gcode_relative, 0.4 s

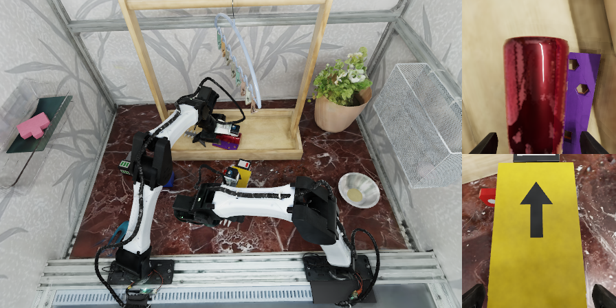R 192 23 107, 56 -24 -79, -38 -92 1, 92. L 501 57 63, 24 -37 -90, -90 27 -35, 70. Camera -145 2 867, 56 1 -83, -2 -100 -3

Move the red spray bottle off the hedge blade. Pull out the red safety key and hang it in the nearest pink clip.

T1 G91 G1 X4.5 Y-1.5 Z-10.1 A0.2 B-0.4 C-0.1 S91.7
T2 G91 G1 X2.6 Y-3.5 Z-8.6 A0.0 B0.0 C0.0 S70.4
